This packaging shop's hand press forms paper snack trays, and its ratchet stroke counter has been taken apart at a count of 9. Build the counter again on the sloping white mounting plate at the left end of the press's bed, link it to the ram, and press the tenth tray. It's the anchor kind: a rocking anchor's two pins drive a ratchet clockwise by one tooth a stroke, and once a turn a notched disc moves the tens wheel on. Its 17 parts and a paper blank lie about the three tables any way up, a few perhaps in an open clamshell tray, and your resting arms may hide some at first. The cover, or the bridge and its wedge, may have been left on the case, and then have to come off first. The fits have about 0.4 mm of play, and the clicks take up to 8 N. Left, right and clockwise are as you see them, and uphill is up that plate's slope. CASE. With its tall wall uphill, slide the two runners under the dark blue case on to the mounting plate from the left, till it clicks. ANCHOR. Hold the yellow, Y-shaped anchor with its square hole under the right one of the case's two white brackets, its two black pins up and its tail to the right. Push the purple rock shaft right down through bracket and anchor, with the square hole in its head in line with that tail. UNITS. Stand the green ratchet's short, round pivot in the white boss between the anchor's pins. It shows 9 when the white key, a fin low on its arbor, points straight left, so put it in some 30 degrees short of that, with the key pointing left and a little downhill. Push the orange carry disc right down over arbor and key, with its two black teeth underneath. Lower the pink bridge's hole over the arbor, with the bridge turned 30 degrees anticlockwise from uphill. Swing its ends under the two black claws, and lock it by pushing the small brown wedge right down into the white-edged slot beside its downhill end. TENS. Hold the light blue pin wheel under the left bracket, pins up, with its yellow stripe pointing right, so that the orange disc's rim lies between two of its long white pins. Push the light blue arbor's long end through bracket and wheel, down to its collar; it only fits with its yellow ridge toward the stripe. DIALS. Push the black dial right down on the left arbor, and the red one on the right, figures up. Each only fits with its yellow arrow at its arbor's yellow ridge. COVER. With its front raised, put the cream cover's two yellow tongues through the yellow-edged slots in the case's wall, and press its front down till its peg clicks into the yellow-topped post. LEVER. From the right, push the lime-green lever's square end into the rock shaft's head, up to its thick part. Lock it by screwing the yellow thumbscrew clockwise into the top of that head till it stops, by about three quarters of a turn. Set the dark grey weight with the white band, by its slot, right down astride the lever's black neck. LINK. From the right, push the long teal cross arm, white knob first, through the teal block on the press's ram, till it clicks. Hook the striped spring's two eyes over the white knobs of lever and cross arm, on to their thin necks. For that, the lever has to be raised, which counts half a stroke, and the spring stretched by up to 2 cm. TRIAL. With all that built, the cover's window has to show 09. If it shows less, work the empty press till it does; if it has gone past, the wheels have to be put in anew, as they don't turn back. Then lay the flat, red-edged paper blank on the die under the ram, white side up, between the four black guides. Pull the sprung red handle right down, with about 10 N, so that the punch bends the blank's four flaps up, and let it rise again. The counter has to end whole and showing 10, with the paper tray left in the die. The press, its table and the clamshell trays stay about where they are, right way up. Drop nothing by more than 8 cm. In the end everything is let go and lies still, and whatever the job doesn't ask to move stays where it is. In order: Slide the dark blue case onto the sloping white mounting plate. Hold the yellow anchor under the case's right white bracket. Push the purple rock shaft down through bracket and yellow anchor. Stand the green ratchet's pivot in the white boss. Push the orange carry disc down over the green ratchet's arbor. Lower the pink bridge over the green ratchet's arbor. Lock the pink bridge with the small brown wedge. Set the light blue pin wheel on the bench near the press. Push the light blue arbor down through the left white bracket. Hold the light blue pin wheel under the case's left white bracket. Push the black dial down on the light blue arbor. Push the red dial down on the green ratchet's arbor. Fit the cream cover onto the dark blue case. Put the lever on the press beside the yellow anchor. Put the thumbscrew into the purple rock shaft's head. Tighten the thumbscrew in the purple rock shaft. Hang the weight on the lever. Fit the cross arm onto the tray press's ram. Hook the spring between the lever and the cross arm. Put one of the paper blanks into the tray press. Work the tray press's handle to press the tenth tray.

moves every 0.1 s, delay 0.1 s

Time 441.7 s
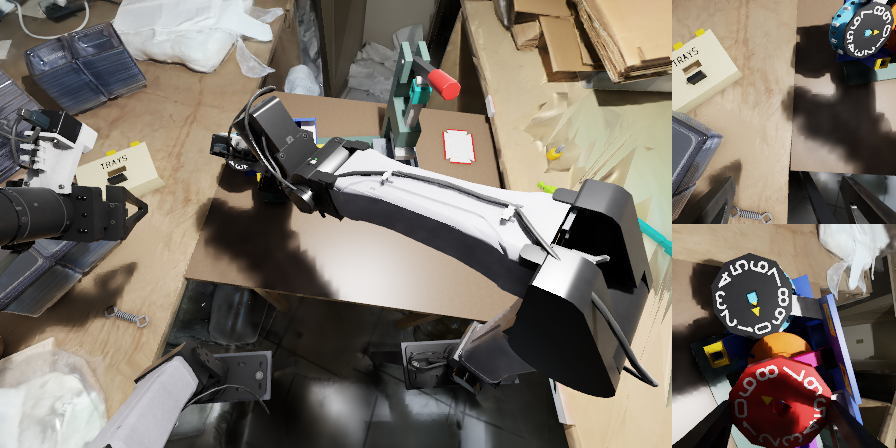C566 R475611334471565570527435571068 L422596298505585553600499492077

R493505514503502504490
R494506513503502503490
R494505512503502503490
R494504512503502503490
R494503512503502503490
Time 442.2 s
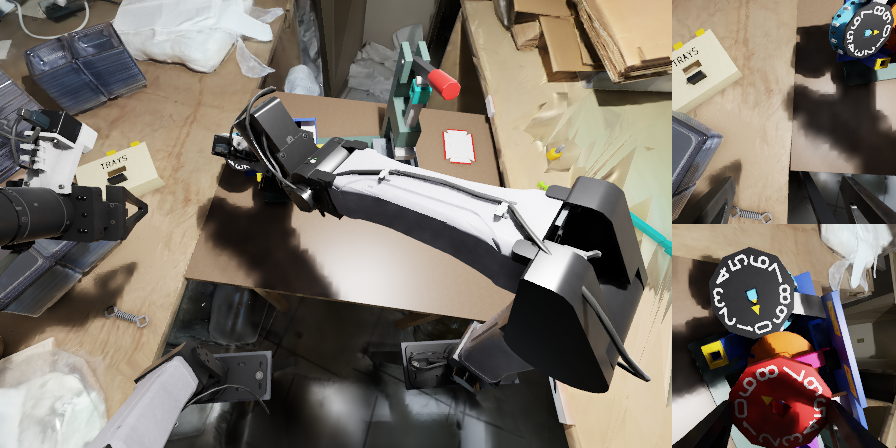C566 R475613334471566570527436572068 L422596298505585553600499492077

R494503512503502503490
R494503512503502503490
R494502512503502504490
R495501510503502504490
R495497507503501504490
R496496504502501503490
R498498502
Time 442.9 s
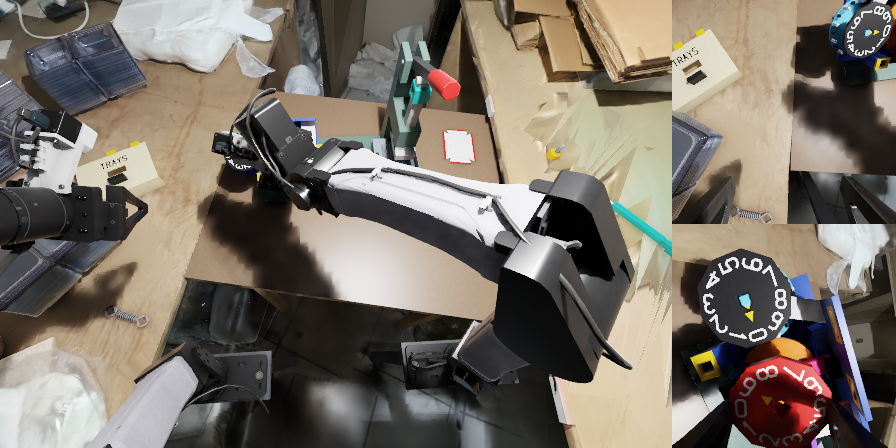C566 R474614337471564571529435570068 L422596298505585553600499492077

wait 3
R501501500
R502502500
R502503500
R503504499
R503505500499501499490
R503507500
R503508500
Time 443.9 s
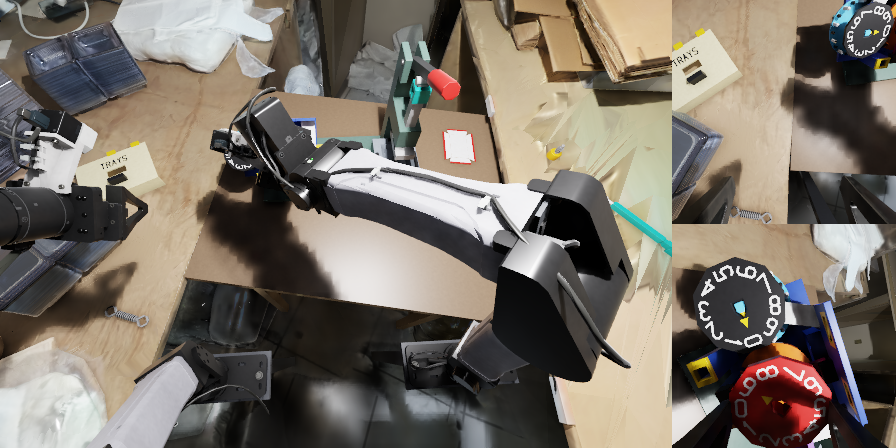C566 R473613337470563572530435570068 L422596298505585553600499492077

R503507501
R503505500
R503504500
R502503500
R502504500
R502504500
R502504499
R502503499
R502503499
R502503499
R502503499
R502503499
R502503499
R502503499
R502503499
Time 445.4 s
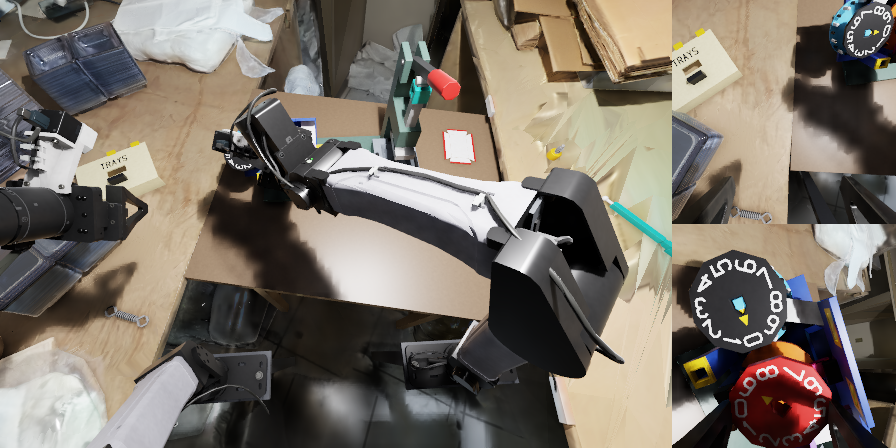C566 R474615338471564571530435570068 L422596298505585553600499492077

R501502499
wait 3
R499501500
R499502501500500499490
R499503502
R499504503
R498504504499500499490
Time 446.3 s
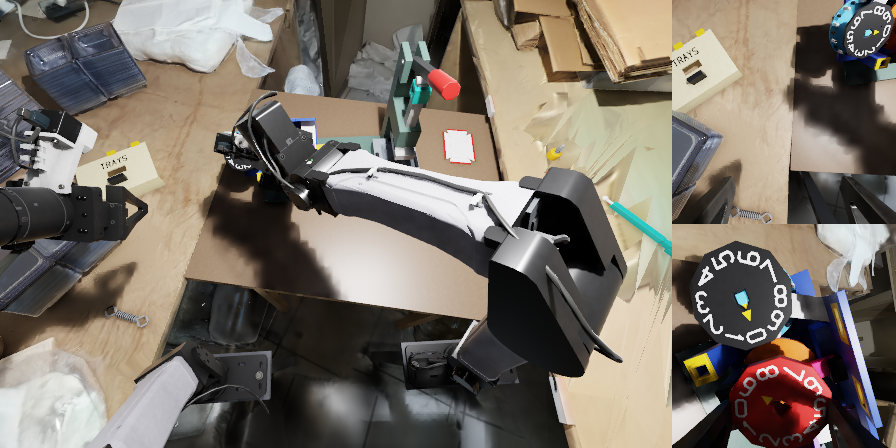C566 R474616338472564571530435570068 L422596298505585553600499492077

R499504504
R499503504
R500502502
R500502502
R500502502
R500502502
R500502502
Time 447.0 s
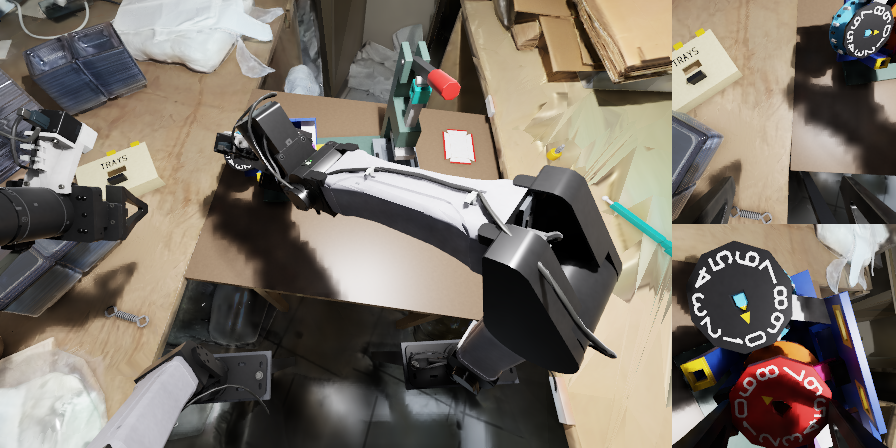C566 R474616339472564572530435570068 L422596298505585553600499492077

R500502501
hold
hold
hold
hold
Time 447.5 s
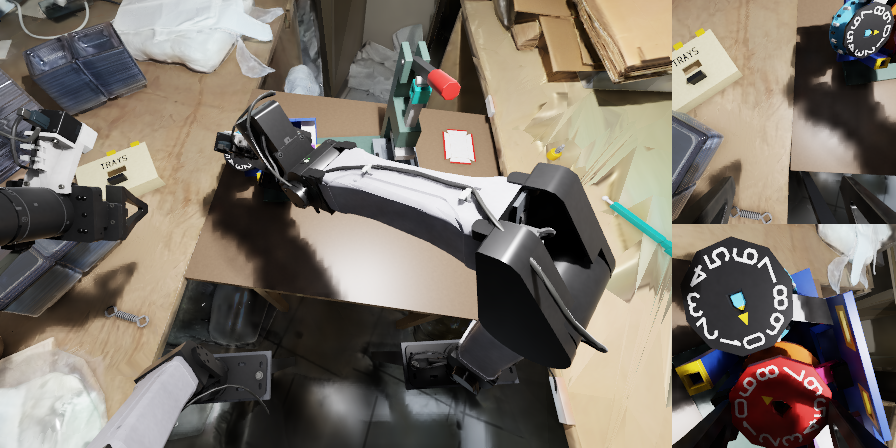C566 R474617339472564571530435570068 L422596298505585553600499492077

R506505499500502499490
R511511499499505499490
R514515499498504494490
R517520499497503490490
R512517503500500491490
R506515506503498492490
R506517506502499495490
R506517505501500499490
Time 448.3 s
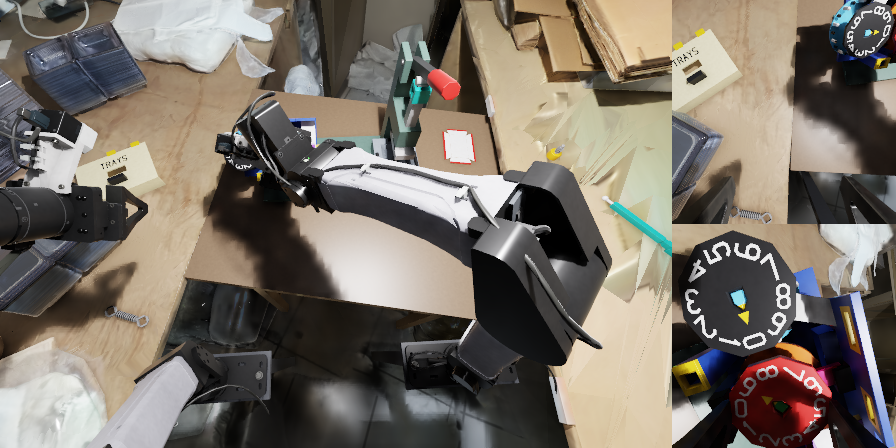C566 R474618340473564571527434570068 L422596298505585553600499492077

R510521504498503501490
R512525504496505502490
R510520504497506502490
R509515504498506502490
R505510504500504502490
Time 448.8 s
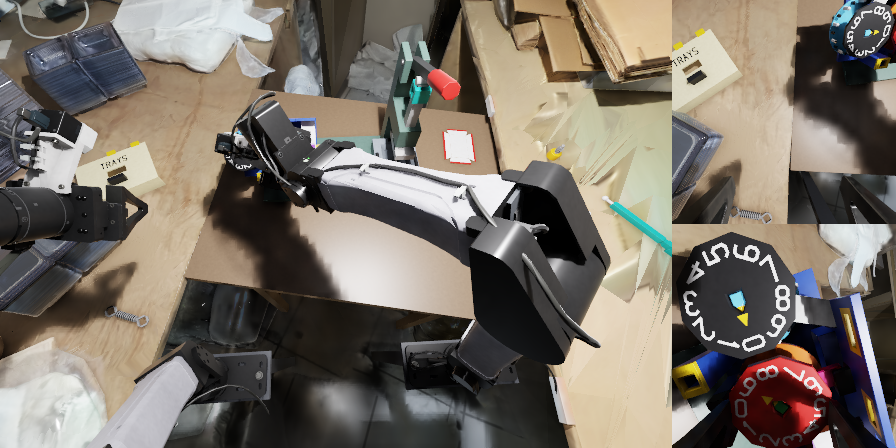C566 R474618340472564571528434570068 L422596298505585553600499492077

R500504503502501502490
R501505504
R501505504
R501505504
R501505503
R501505504
R501505504
R501505503
R501505503
R501502501501501501490
R501498498500500500490
R501498498
R501499498
R501498498
R501499498
R501498498
R501499498
R501499498500500500514
R501499498500500500509
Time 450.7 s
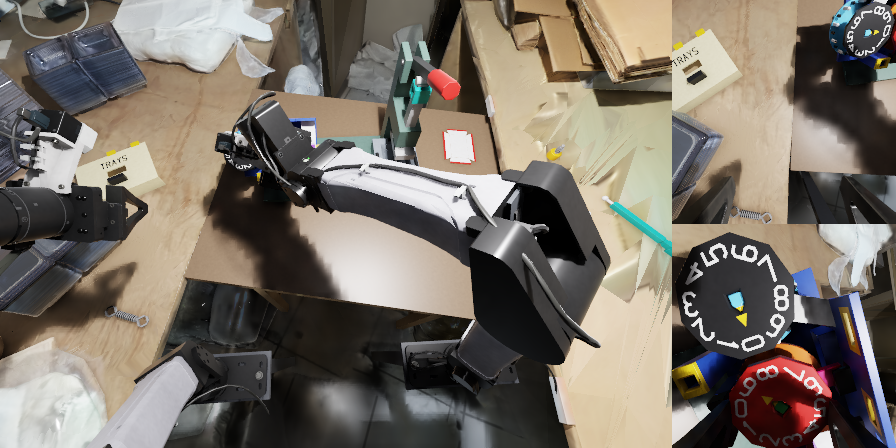C566 R474618340472564571529435570068 L422596298505585553600499492077

R501499498500500500508
R500498499
R500497499
R500497499
R500497500
R502498497500501500500 L496501501497497499478
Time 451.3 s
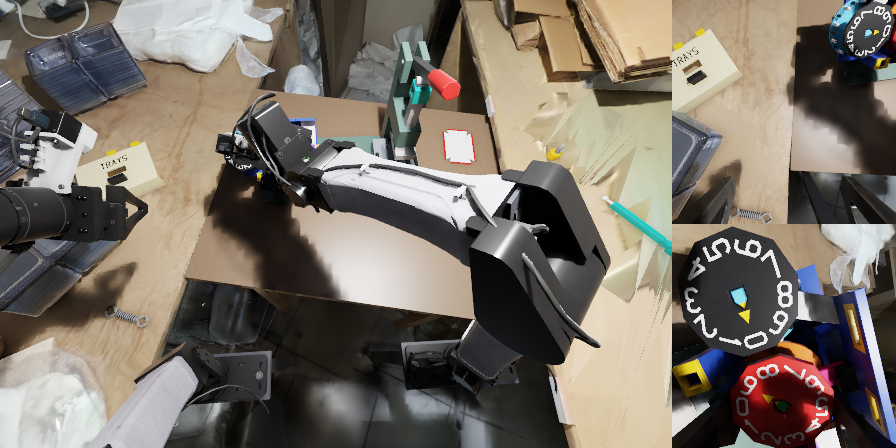C566 R474618340473565571528435570077 L422596298505585553600499492077

R505498495499502499500 L493502501495494499478
R507496488498501499500 L485501508492491498488
R508493482496500500500 L480499512491488497500
R517485477494499501500 L474500518489486496500
R524480474492499502500 L472503520488484495500
